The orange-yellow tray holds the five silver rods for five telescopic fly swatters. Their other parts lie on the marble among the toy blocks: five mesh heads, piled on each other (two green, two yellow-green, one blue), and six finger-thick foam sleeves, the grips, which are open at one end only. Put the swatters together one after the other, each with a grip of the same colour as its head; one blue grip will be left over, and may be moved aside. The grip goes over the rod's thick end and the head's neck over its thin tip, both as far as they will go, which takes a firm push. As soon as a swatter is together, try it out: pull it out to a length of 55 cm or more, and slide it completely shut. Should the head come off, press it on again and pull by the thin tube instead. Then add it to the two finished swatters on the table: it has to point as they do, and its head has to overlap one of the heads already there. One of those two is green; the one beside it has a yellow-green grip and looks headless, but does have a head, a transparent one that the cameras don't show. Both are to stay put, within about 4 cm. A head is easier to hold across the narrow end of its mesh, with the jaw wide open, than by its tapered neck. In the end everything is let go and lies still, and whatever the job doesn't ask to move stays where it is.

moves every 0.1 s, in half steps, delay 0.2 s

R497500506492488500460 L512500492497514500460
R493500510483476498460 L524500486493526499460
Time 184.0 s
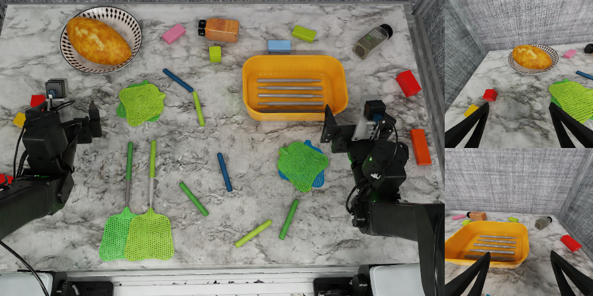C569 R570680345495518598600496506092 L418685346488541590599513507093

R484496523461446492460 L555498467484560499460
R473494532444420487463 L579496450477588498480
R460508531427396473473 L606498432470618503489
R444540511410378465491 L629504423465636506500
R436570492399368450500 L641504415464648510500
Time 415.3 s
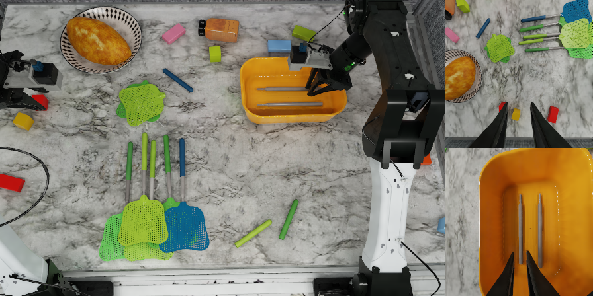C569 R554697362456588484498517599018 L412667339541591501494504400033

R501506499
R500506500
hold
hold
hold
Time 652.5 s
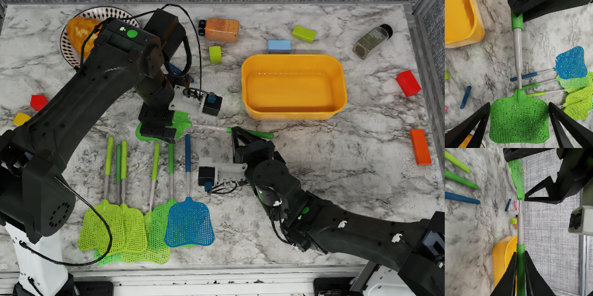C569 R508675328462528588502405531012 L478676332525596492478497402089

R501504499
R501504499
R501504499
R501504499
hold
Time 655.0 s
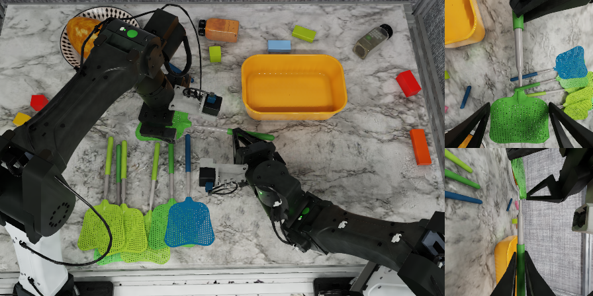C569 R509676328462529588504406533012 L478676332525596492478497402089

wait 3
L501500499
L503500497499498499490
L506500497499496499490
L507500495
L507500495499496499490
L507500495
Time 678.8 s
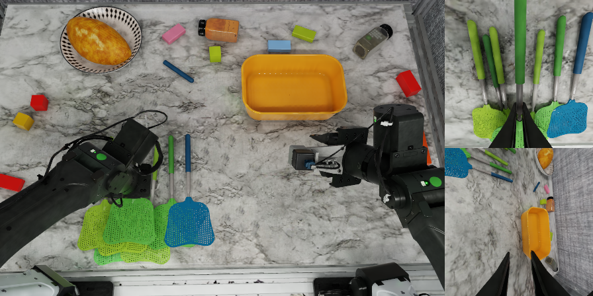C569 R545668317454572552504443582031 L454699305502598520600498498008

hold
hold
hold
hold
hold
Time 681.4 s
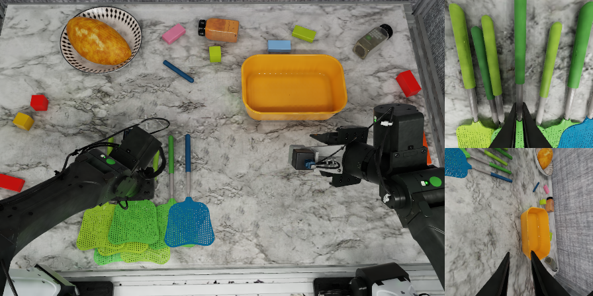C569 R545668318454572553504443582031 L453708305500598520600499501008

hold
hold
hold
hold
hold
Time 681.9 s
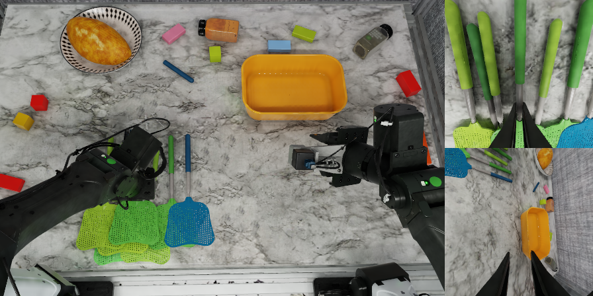C569 R545668318454572553504443582031 L454708305501598519600498501008

L499500499500500500518
L499500499500500500518
L499500499500500500515
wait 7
L499490501
L500482500
L501464501
L503446503
L505424507
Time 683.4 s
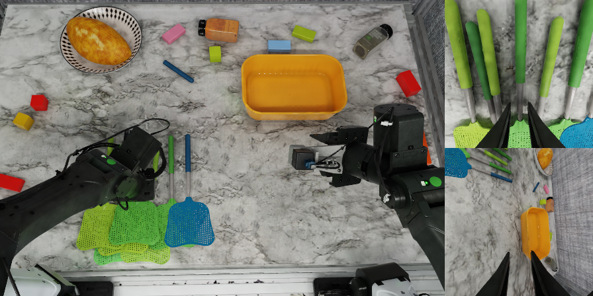C569 R545668318454572553504443582031 L453708304501598519600499501025

L505412507
L493400505
L480392501
L449390499497498503500
L421394500497496503500
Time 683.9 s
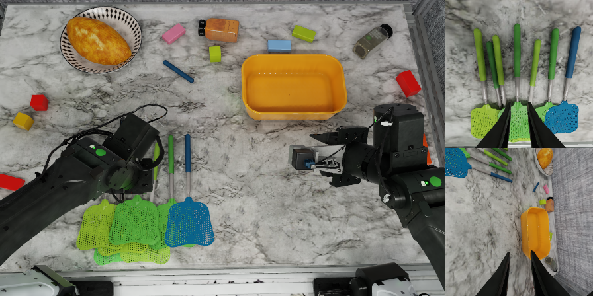C569 R545668318454572553504443582031 L454692307503598522600497502025

L407416498496496504500
L411436496496498504500
L418450495496502504500
L443462496497506503500
L443460502501506501500
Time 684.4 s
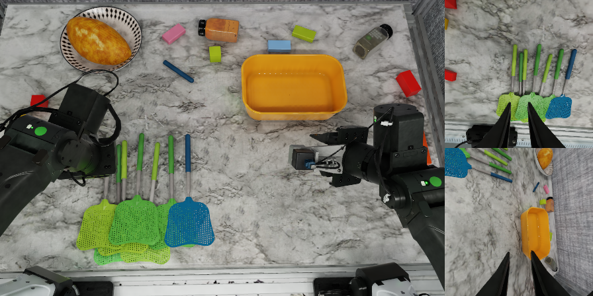C569 R545668318454572553504443582031 L437677309500598521599498512025

L437460507504504501500
L424458511507502501500
L441462511507504501500
L447466510506506500500
L447470510506506500500
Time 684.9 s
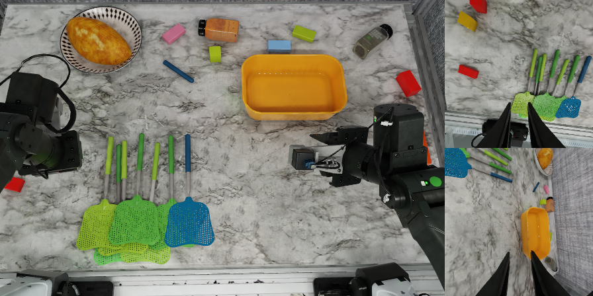C569 R545668318454572553504443582031 L422673310497598521598499517025

L444472511506506500500
L451476512506506500500
L465478511504508501500
L472482512504508501500
L476484511503508500500
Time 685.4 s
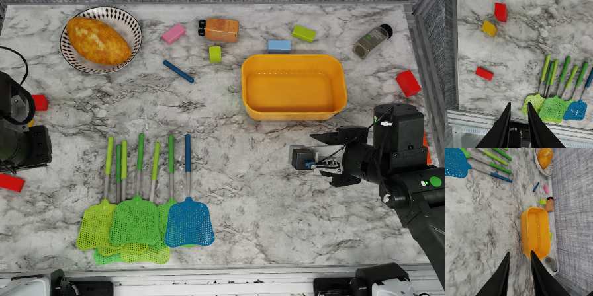C569 R545668318454572553504443582031 L412670310497597523598498519025

L479486511503506500500
L482486511503506500500
L483486509504504501500
L482486511504504501500
L483484512506504500500
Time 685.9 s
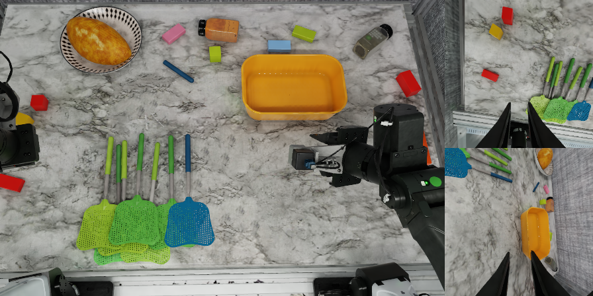C569 R545668318454572553504443582031 L408670311497597523598499519025

L489484512506504500500
L493484513506506500500
L499486513504506501500
L499486513504504501500
L498486511
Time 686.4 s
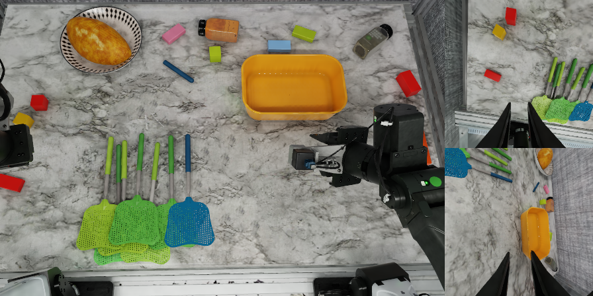C569 R545668318454572553504443582031 L406670311497597523598498519025

L498486511
L499488510
L499494504
hold
hold
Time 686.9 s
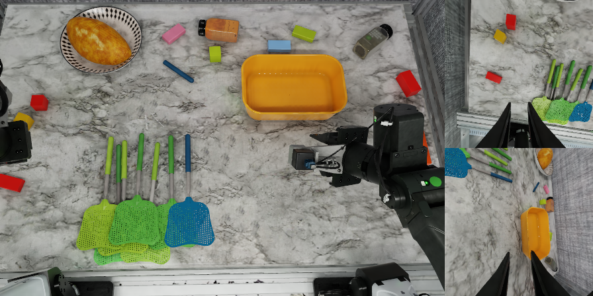C569 R545668318454572553504443582031 L405668312497597525598499518025

hold
hold
hold
hold
hold
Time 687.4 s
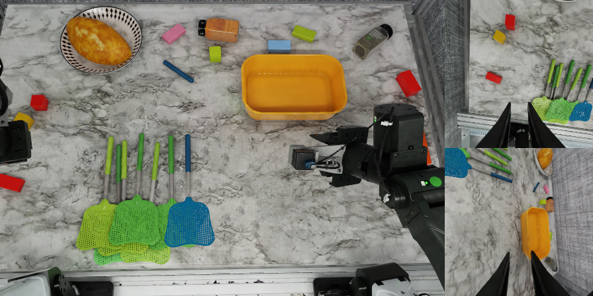C569 R545668318454572553504443582031 L406668312497597525599499517025

hold
hold
hold
hold
hold
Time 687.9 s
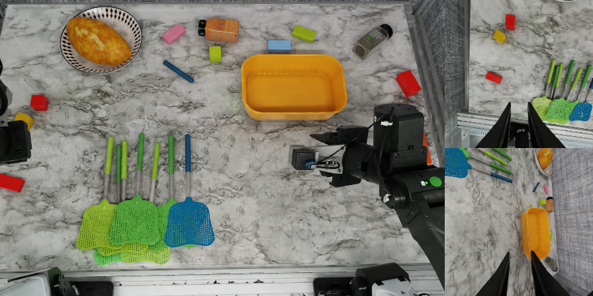C569 R545668318454572553504443582031 L405668312497597525598499517025

hold
hold
hold
hold
hold
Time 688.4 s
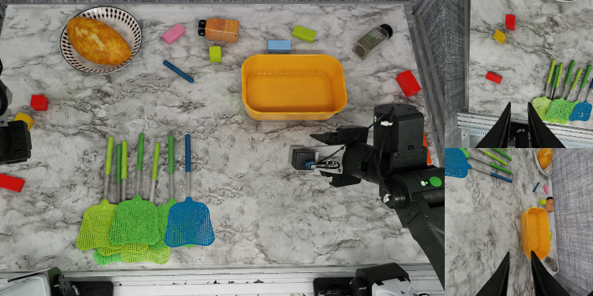C569 R545668318454572553504443582031 L405668312497597525598499517025

done
